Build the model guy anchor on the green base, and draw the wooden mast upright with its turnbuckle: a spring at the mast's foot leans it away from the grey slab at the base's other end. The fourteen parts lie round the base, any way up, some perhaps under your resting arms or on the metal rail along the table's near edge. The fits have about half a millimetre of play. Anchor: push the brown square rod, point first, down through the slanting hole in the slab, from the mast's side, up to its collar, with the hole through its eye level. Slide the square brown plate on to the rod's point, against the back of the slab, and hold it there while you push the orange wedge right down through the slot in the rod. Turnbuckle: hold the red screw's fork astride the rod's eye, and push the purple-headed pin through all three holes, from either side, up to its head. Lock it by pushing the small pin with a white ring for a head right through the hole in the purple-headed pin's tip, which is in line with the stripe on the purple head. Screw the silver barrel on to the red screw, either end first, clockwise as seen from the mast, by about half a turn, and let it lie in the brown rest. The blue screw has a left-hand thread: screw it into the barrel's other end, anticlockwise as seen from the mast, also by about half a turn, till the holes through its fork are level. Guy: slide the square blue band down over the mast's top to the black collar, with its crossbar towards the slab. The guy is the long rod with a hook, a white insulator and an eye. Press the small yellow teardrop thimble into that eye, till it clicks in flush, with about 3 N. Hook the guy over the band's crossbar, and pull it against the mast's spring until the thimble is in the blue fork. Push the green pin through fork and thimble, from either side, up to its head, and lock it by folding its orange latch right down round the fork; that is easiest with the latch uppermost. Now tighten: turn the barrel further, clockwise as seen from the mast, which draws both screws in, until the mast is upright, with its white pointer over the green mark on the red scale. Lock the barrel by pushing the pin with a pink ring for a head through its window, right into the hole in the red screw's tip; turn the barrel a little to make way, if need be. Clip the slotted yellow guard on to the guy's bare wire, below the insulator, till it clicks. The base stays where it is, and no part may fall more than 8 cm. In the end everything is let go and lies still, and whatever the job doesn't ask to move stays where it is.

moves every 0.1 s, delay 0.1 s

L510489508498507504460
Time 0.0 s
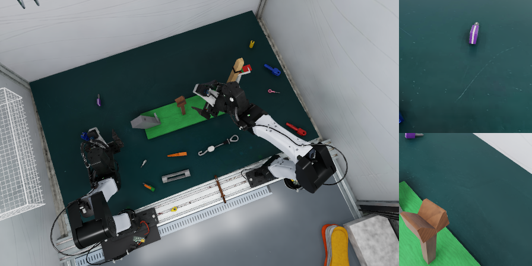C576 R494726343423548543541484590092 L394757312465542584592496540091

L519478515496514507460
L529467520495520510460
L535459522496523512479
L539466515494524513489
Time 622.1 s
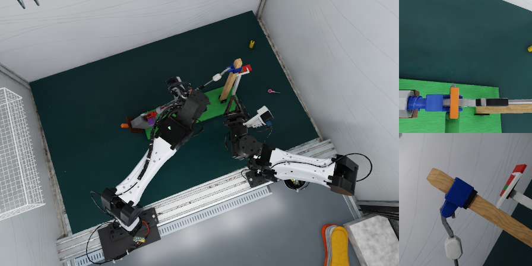C576 R529703332493496600547588507058 L488707336504565576585458532004

L480511502502500516540
L472516500503501523524
L469518497503502527500
L469510495505504528500
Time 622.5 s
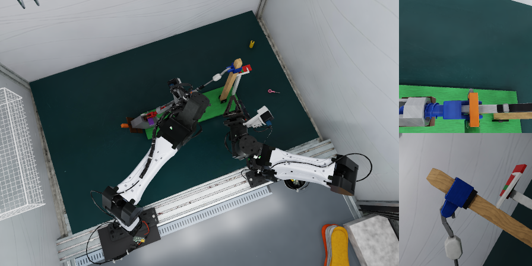C576 R529703332493496600547588507058 L485713336495565576590470531046

L470499496507505528500
L473495495508505527500
L475495495508505527500
L478499494507505528500
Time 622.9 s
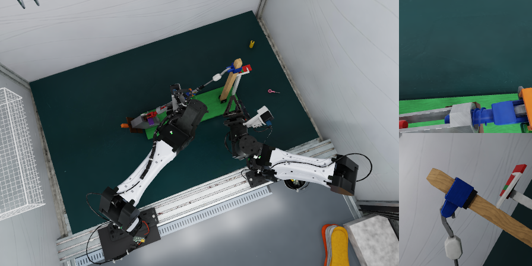C576 R529703332493496600547588507058 L477718334481560578596495527047

L480501494507505528500
L484500493507506528500
L486500491508506528500
L487498491508506527500
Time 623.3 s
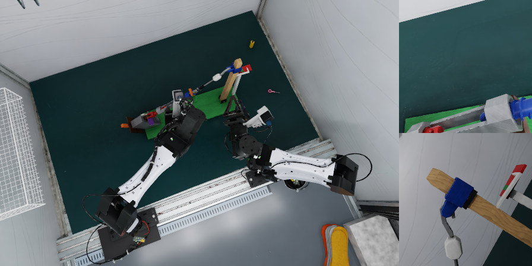C576 R529703332493496600547588507058 L472723332470550581595522521047

L488498490509505527500
L490497490509504527500
L490498489509504527500
L491498489508503527500
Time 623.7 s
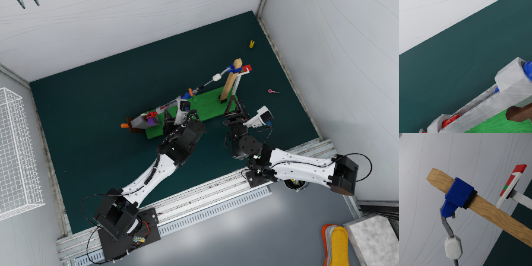C576 R529703332493496600547588507058 L470729328464537585587547516047

L490498488508502526500
L490497488509501526500
L490500488508500526500
L489503491507499526500
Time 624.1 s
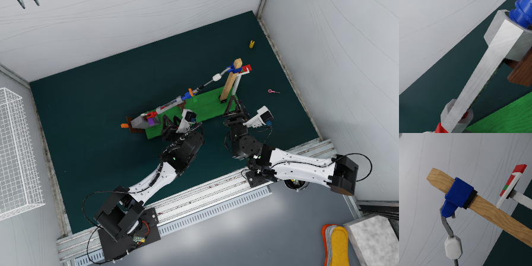C576 R529703332493496600547588507058 L468733324459522588571569516047

L489505495506497524500
L491506497504497519500
L492503500504498515500
L493499503504498511500
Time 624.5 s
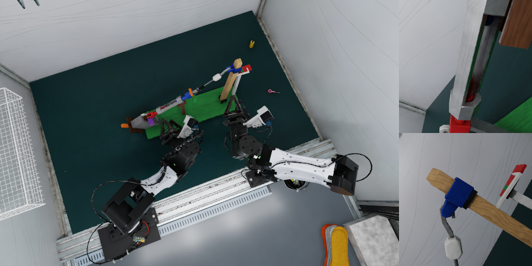C576 R529703332493496600547588507058 L465737322454509588552583519047

L493501504503498509500
L494504503501499508500
L492505502501499507500
L491506503500498507500
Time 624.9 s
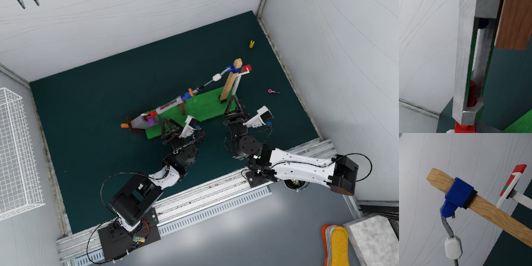C576 R529703332493496600546588507058 L465738323452502588545586523047

L491508503500498508500
L492508503500499507500
L494505502500500505500
L495502500
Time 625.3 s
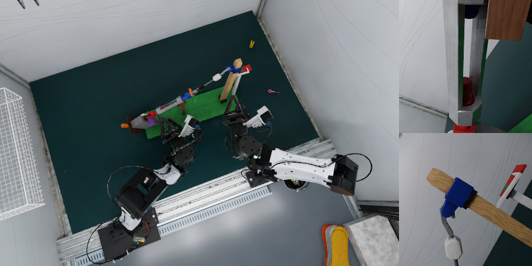C576 R529703332493496600547588507058 L464740324450498587539589524047

L496501500
L497504500
L497505500
L497505500
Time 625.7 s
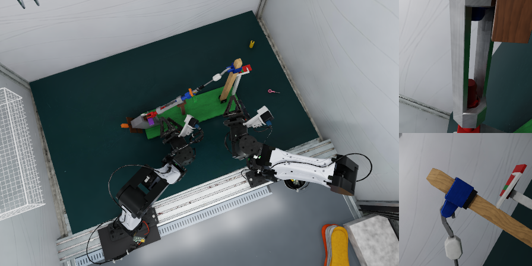C576 R529703332493496600547588507058 L463739324450497587538589525047

L497506500
L496506500
L497506500
L497506500
L497506500
L497506500
L497506500
L497506500
L498505500
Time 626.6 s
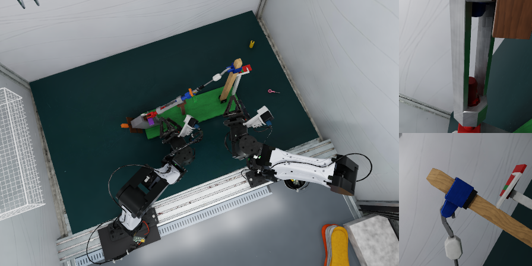C576 R529703332493496600546588507058 L463739324450497586538589525047

L500503500
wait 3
L501501501
hold
hold
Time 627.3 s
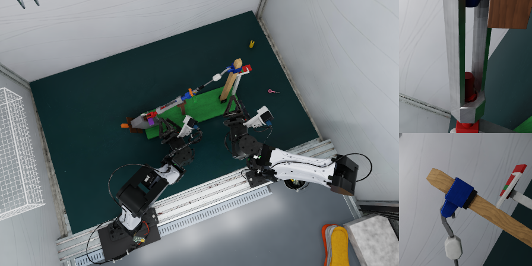C576 R529703332493496600547588507058 L462740324450497586537590524047

hold
hold
L500500503500500500517
L500499506500500500517
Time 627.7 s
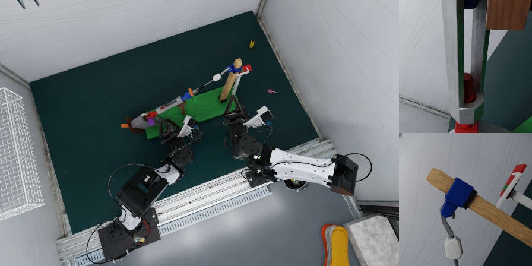C576 R529703332493496600547588507058 L462740324450497587537590524051

L500497508500499500509
L500495510
L502494510
L501496510
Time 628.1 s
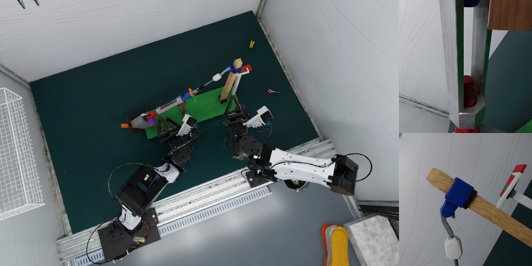C576 R529703332493496600547588507058 L461740325449497586537590525063

L500498510
L500498511
L500498511
L501497511
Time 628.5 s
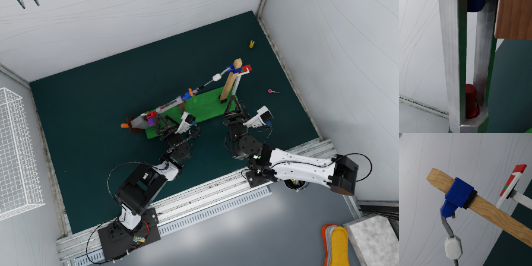C576 R529703332493496600546588507058 L460740328449497586537590525063

L500497511
L500498511
L500498510
L500498511
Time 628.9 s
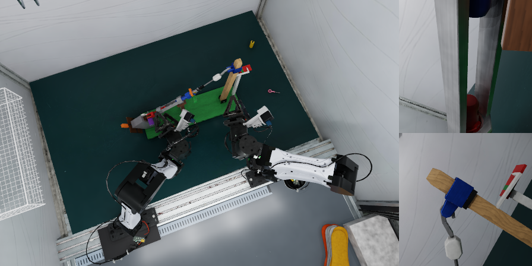C576 R529703332493496600547588507058 L459739330449497586537590525063

L500498511
L499497512
L500498511
L502498508
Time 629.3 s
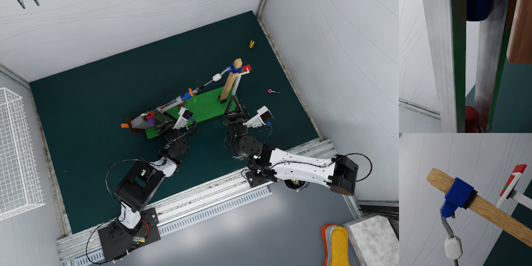C576 R529703332493496600547588507058 L457740332449497586537590525063

L503498506
L504497504
L504497504
L503497504
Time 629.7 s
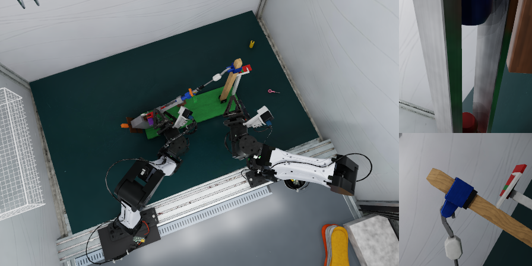C576 R529703332493496600547588507058 L457740333449498586537590524063

L503497504
L503497504
L503497504
L503497504
L503497503
L502499502
L501500500
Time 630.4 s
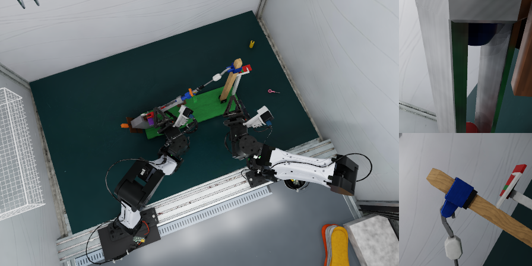C576 R529703332493496600546588507058 L458739334449497586537590525063

hold
hold
L500500500500500500460
L500500500500500500460
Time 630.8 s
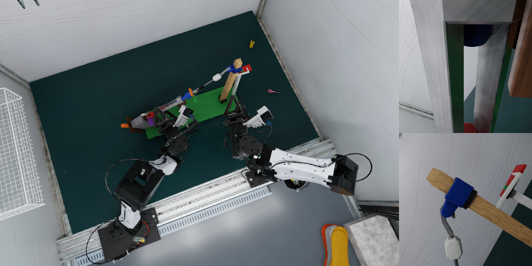C576 R529703332493496600547588507058 L458739334449498586537590524054

L500500500500500500460
L500500500500500500472
L500500500500500500473
L500500500500500500473
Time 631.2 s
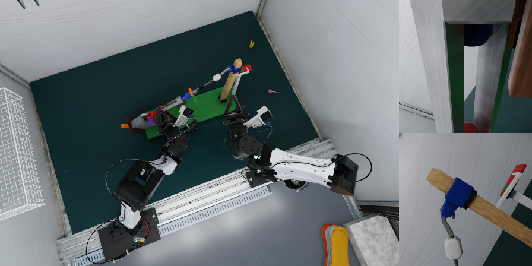C576 R529703332493496600547588507058 L458739334449498586537590524028

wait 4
L500500500493503498490
L500501500487507495490
L500501500481510494490
L501503499478512492490
L502504499477512491490
